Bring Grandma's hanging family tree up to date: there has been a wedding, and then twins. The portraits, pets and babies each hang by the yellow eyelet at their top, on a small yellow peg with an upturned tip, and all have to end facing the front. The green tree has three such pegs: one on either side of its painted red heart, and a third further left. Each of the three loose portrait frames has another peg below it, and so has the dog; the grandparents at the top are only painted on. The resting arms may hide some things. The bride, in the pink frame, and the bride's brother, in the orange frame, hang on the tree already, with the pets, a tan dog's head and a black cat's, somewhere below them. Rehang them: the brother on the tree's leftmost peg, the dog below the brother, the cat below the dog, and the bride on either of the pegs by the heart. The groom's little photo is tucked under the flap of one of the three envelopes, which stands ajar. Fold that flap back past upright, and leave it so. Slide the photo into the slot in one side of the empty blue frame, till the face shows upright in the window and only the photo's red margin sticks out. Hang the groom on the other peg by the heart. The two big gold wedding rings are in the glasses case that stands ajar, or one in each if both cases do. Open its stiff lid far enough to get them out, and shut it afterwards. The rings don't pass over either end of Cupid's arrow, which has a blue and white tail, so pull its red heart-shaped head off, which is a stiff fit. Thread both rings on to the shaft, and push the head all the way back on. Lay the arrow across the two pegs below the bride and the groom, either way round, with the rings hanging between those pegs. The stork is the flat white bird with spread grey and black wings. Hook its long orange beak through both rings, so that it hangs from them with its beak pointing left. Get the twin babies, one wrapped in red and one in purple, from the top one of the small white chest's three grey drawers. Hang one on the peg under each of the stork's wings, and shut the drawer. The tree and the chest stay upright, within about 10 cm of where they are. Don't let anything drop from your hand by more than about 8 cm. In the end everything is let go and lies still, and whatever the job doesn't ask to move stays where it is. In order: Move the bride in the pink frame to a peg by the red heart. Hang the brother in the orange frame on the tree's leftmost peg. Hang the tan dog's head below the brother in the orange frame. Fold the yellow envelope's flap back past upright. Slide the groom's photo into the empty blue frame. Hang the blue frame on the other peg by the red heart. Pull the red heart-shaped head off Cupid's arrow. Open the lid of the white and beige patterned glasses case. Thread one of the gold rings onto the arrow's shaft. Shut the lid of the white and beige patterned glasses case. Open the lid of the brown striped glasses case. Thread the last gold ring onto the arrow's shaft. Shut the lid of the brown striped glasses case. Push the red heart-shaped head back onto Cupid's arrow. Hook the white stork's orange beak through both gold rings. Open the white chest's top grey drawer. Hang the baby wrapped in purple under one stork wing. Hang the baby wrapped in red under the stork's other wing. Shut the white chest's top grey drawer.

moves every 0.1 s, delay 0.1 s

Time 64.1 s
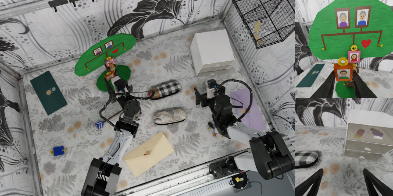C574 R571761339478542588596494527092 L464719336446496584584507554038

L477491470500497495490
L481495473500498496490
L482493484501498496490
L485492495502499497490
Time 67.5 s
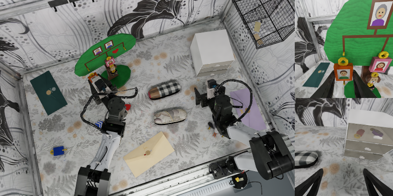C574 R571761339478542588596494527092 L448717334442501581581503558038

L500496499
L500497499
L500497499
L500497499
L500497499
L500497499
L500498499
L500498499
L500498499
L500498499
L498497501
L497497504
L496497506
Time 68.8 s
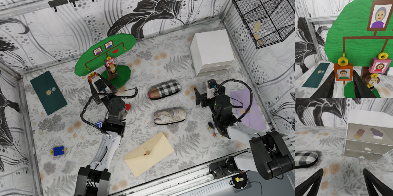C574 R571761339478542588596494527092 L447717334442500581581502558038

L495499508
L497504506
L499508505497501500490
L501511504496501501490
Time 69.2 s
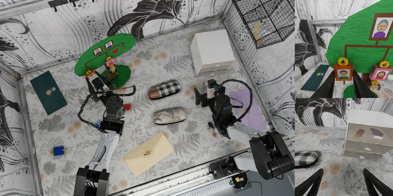C574 R571761339478542588596494527092 L446713335441498581581499559038

L501512504496501501490
L501512504496501501490
L501512504496501501490
L500512503496501501490
L500512503496501501490
L500512503496500501490
L500512503496500501490
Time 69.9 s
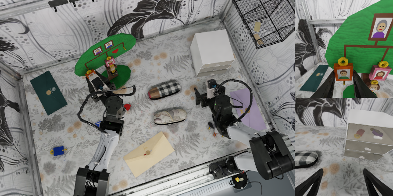C574 R571761339478542588596494527092 L446713335442498581581499558038

L500512503496500501490
L500512503496500501490
L500512503496500501490
L500511503496500501490
L500511503496500501490
L500511503496500501490
L500510503497500501490
L500510503497500501490
L500508502
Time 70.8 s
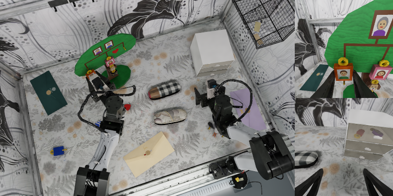C574 R571761339478542588596494527092 L446714335442499581581500558038

L500505501
L500504501
L500504501
L500504501
L500504501
L500504501
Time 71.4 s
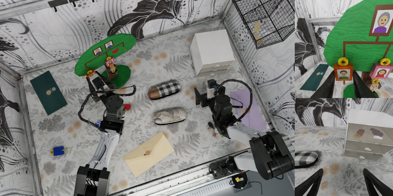C574 R571761339478542588596494527092 L446715336442499581581500558038

L500502500
hold
hold
hold
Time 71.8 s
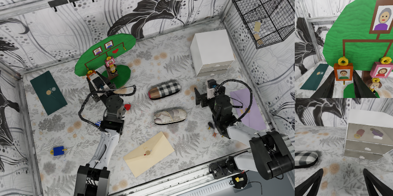C574 R571761339478542588596494527092 L446716336442500581581501558038

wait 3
L499500501500501500490
L498500502
L498500503500503500490
L498500503500503500490
L499500504499503501490
L499500503499503501490
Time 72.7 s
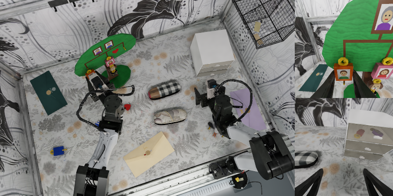C574 R571761339478542588596494527092 L445716336443500582582501557038

L500500503
L500500502
L500500502
L500500502
L500500502
L500500502
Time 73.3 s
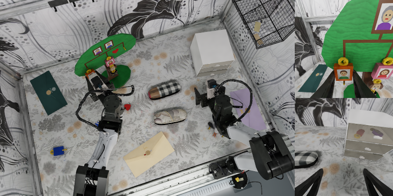C574 R571761339478542588596494527092 L445716337444500583583501556038

hold
hold
L502499499
L501499499
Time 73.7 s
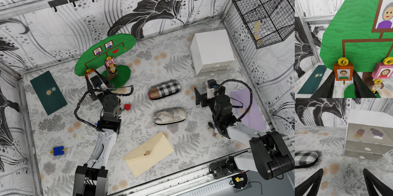C574 R571761339478542588596494527092 L445716337446501584584503554038

hold
L501499499
L501499499
L501499499
L501499499
L501499499
L501499500
L500499501501501500490
L499500502500502500490
L498500503500503500490
L499500504500504500490
L498500503500503500490
L497500502
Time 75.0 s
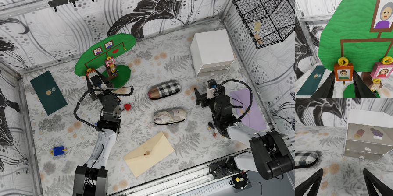C574 R571761339478542588596494527092 L445716338448501585585503552038

L498500501
L498500501
L497500501
L497500501
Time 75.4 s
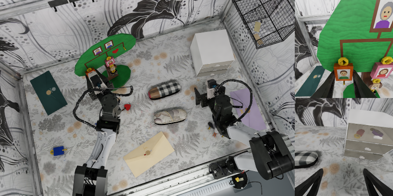C574 R571761339478542588596494527092 L445716338449501586586503551038

L497500501
L497500500
L497500500
L498500500
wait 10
L500502500
L500504500
L500504500
L500504500
L500504500500500500517
L500505500500500500517
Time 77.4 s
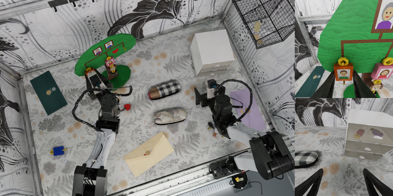C574 R571761339478542588596494527092 L444716339449501586586502551038

L500505500499500500516
L500507500
L500508500
L499508500
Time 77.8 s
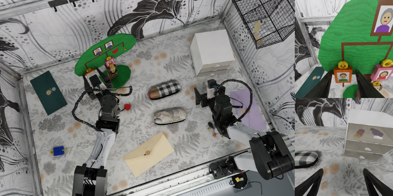C574 R571761339478542588596494527092 L444715339449499586586501551053

L501508497498498500500
L503508494498496500500
L505508492497493500500
L506509490497492500500
L509506487497492500500
L509504484497493500500
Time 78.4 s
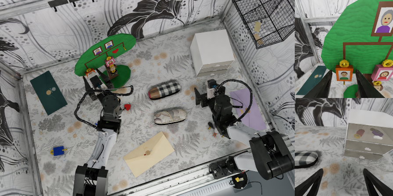C574 R571761339478542588596494527092 L445715337445499584584501555053

L512496475497494500500
L516487467497496500500
L523494474
L528505486500499500500
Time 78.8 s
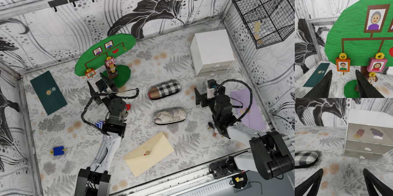C574 R571761339478542588596494527092 L450714332442500582582502558053

L525521496
L526534502497500500500
L528538504
L531537504499500500500
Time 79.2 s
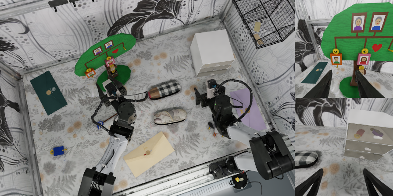C574 R571761339478542588596494527092 L457716331443499582582501557053

L524527502
L524523503502500500500
L522519504
L521517505502500499500
